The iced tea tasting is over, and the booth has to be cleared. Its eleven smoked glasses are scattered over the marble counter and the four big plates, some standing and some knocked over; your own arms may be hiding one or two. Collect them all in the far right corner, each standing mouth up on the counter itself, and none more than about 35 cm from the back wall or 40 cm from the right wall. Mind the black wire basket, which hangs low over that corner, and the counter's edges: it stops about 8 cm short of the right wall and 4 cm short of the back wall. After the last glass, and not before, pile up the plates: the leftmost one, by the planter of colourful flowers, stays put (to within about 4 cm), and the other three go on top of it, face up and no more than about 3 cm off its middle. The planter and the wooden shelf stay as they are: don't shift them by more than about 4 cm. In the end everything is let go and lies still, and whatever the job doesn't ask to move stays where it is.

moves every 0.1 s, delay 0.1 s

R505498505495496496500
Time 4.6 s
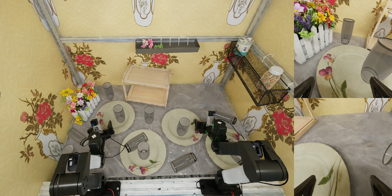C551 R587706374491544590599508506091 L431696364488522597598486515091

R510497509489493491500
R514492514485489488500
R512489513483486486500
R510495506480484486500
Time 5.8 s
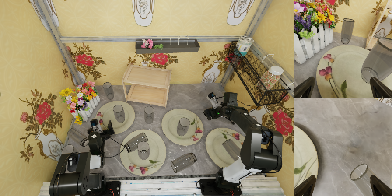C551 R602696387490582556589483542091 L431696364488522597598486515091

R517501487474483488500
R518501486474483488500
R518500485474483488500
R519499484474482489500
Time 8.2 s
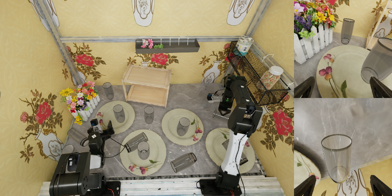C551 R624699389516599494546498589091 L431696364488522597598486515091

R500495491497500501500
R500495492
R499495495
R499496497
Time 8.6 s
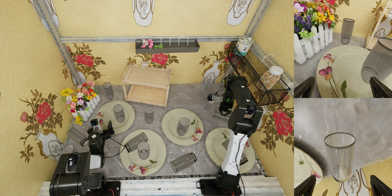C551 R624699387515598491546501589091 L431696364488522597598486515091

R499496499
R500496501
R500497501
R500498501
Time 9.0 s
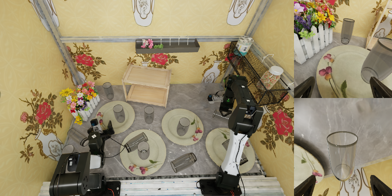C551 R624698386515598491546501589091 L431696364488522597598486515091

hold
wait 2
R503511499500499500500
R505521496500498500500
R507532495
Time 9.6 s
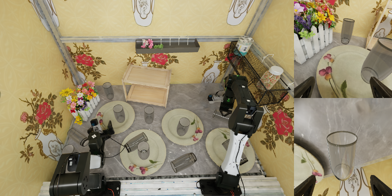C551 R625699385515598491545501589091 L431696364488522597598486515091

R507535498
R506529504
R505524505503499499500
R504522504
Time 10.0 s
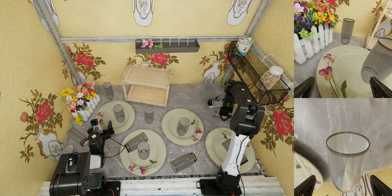C551 R626708384515598490544502590091 L431696364488522597598486515091

R504521502
R503515502
R503513502
R502514501
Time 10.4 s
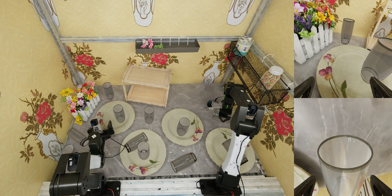C551 R627711384515598492544501590091 L431696364488522597598486515091

R502516499
R502516498
R502517498
R501516498
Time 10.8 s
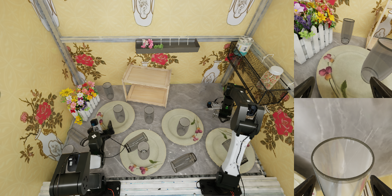C551 R627714384516598492544500590091 L431696364488522597598486515091

R501513498
R500511498
R500510498
R500509497
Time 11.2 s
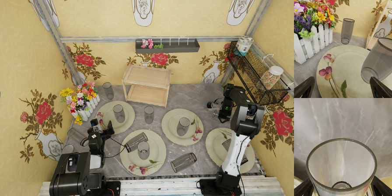C551 R628715384516598493544499590091 L431696364488522597598486515091

R500509497
R500508497
R500506498
R500505499
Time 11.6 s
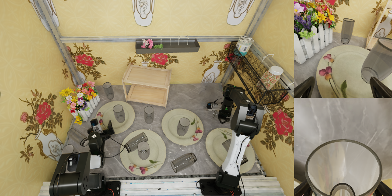C551 R628716384516598492544500590091 L431696364488522597598486515091

R500504499
R500503500
R500503499
R500503499
R500503499
R500503499
R500503499
R500503499
R500503499
R500503499
R500502500
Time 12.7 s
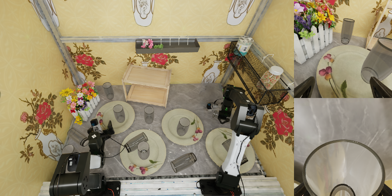C551 R628717384516598492544500590091 L431696364488522597598486515091

hold
hold
hold
hold
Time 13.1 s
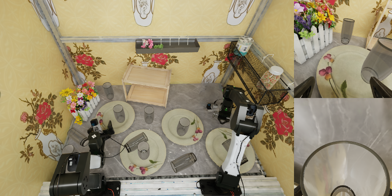C551 R628717384515598491544501590091 L431696364488522597598486515091

hold
R500498500500500500460
R500498500500500500460
R500498500500500500460
R500498500500500500460
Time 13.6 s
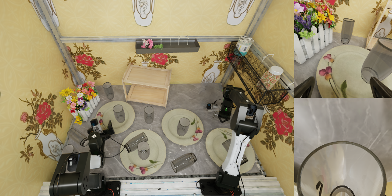C551 R628717384515598491544501590065 L431696364488522597598486515091

R500498500500500500460
R500498500500500500460
R500483500
R500469500
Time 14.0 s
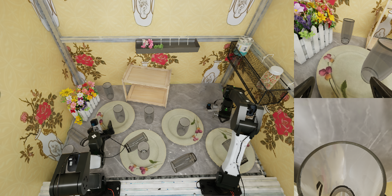C551 R628717383515598491544502590065 L431696364488522597598486515091

R500470501
R500479500
R499489497
R499492497
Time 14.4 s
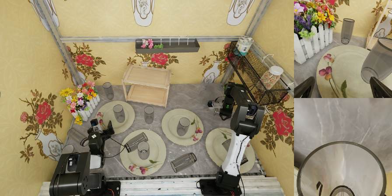C551 R628712384515598490544502590065 L431696364488522597598486515091

R500492499
R500492501
R500492501
R500492502
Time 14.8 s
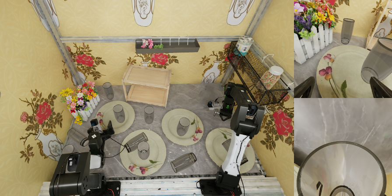C551 R628711383515598489544503590065 L431696364488522597598486515091

R500492502
R500492502
R500493502
R500493502
R500494502
R500496502
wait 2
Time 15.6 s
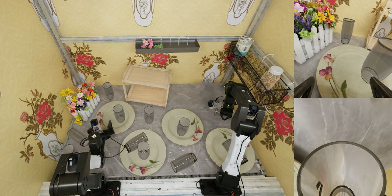C551 R628709384515598491544501590065 L431696364488522597598486515091

hold
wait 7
R494497513505504501490
R488492526510508502490
R487491529512509502490
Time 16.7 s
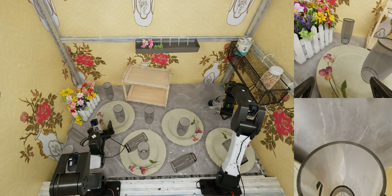C551 R628707386516599495546497589065 L431696364488522597598486515091

R484492534513511504490
R482496537514513506490
R486497535513513506490
R487500538514514507490
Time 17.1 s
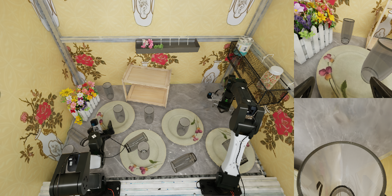C551 R624700396514599509555484582065 L431696364488522597598486515091

R488503541514514509490
R490507535511512508490
R491505539513512509490
R490502542515512509490
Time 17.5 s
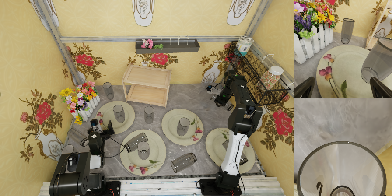C551 R621697404510598519565479573065 L431696364488522597598486515091

R491499549518513511490
R491497554521514511490
R491496556522514512490
R491495557523514513490
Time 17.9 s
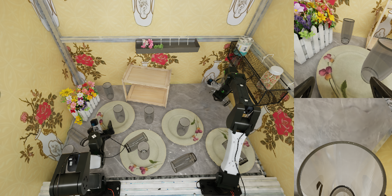C551 R620693415506594534575474560065 L431696364488522597598486515091

R492494559525514514490
R493493561527513514490
R494492561528512514490
R495493561528511514490
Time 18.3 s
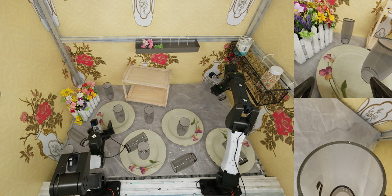C551 R619689427503585552585471543065 L431696364488522597598486515091

R495496559527511514490
R495498558527510514490
R496498556528509514490
R497496555530509514490
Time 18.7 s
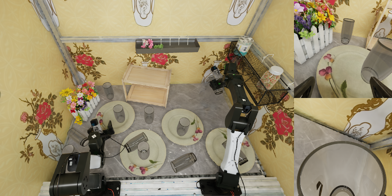C551 R618686439501574568592474527065 L431696364488522597598486515091

R499494554531508514490
R500491553533508514490
R501490551534507514490
R502490548534507514490
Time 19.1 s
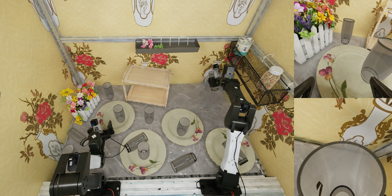C551 R619687449501558581597481512065 L431696364488522597598486515091

R505498545535506514490
R509505541535505515490
R512512533531502514490
R514513525527499512490
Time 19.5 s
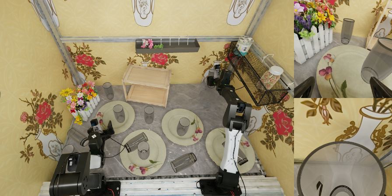C551 R620693459501540592600492502065 L431696364488522597598486515091

R512502516522498508490
R511497511520499505490
R506495509517499502490
R500498509516498501490
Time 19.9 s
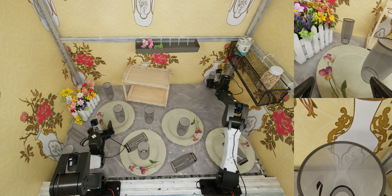C551 R624698462500532595600499500065 L431696364488522597598486515091

R498506507513497501490
R498510505511497501490
R499510504510498500490
R500508504510498500490
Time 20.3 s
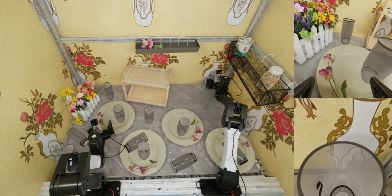C551 R624701462499529596600501501065 L431696364488522597598486515091

R501505504510498500490
R501505504511498500490
R501503504510498500490
R501502503510499500490
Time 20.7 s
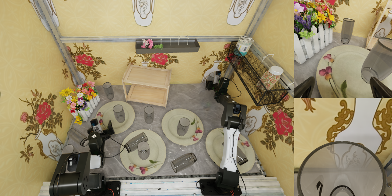C551 R624703463498528596600501502065 L431696364488522597598486515091

R502502503509499500490
R502502502509499500490
R502502502508499500490
R502502502508499500490
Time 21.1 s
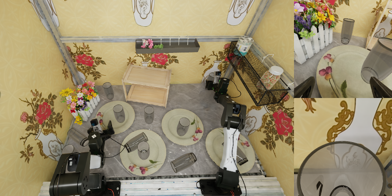C551 R624703463498527596600501502065 L431696364488522597598486515091

R501502502508499500490
R501502502506499500490
R500501501504500499490
hold
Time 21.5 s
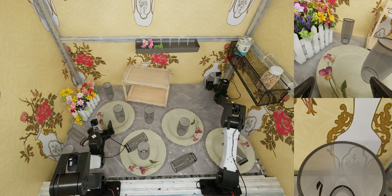C551 R624703464497521598600501503065 L431696364488522597598486515091

hold
hold
hold
hold
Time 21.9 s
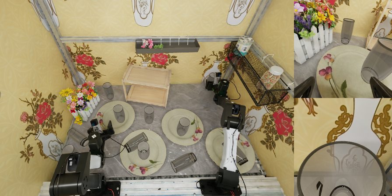C551 R624703463497520598600500503065 L431696364488522597598486515091

R500501500500500500527
R500501500500500500527
R500501500500500500524
hold
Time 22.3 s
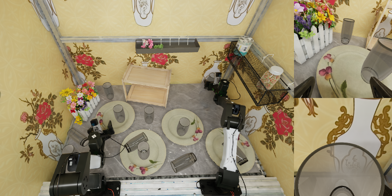C551 R624703464497519598600500503090 L431696364488522597598486515091

R501499485
R501497470
R502489459
R500459461505499498500
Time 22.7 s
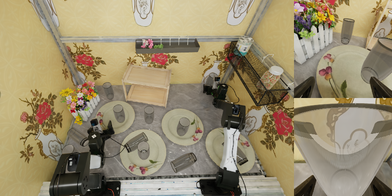C551 R623718453497531595600504502090 L431696364488522597598486515091

R497432467510497496500
R495432480511497496500
R483443484506492495500
R473456484501488494500
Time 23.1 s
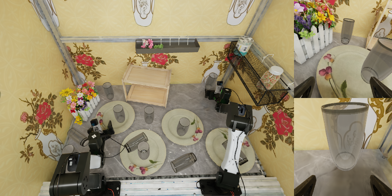C551 R622707444496527596600503503090 L431696364488522597598486515091

R470468482497488495500
R466470481494484495500
R459470480492480495500
R456473477491476495500
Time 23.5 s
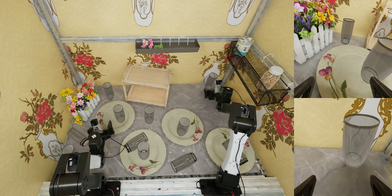C551 R615704439486534593599500515090 L431696364488522597598486515091

R456474475490475496500
R458478472491474497500
R458481470491473497500
R459479468492472498500
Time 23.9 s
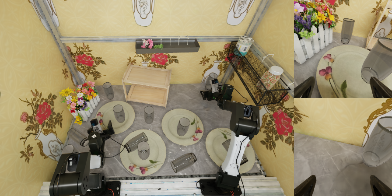C551 R605702432468544584593500536090 L431696364488522597598486515091

R459475467494471499500
R460469465496470500500
R461466461497470500500
R462466456498470501500
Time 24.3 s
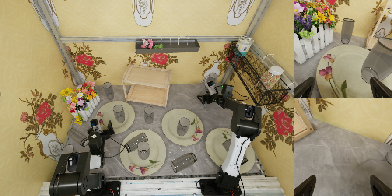C551 R596702423449552569582505557090 L431696364488522597598486515091

R464468451499470501500
R471470460500476502500
R474471458501478503500
R476470455502479504500
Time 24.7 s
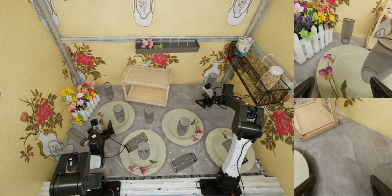C551 R589701413435554553567508573090 L431696364488522597598486515091

R477469453503479504500
R478470448503479505500
R480474443502480506500
R483476439501481507500
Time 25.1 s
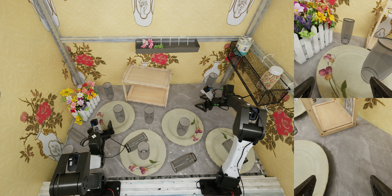C551 R584697402426553542553507585090 L431696364488522597598486515091

R486476438502483508500
R486473439503484509500
R486472439504485509500
R486471439505487509500
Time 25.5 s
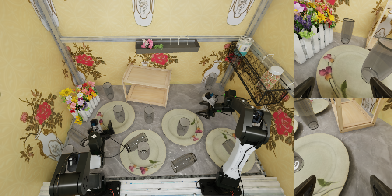C551 R582696387419550531540507591090 L431696364488522597598486515091

R486472439505488510500
R486472440505489510500
R484473443505491510500
R482474444505492511500
